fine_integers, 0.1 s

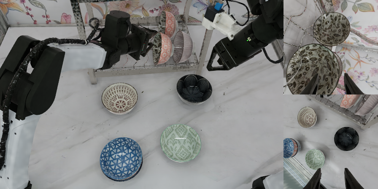R 295 -194 250, 22 38 -90, 59 -78 -19, 40. L 522 -47 131, 63 -68 -38, 27 -26 93, 44. Camera -123 -3 708, 58 -1 -81, -1 -100 0
29528,-19366,24952,-26646,-8365,-4839,4027,52220,-4728,13065,18413,7425,4675,4390

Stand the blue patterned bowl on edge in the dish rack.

29510,-19355,24948,-26645,-8366,-4837,4034,48753,-3015,13219,19225,7115,5147,4430
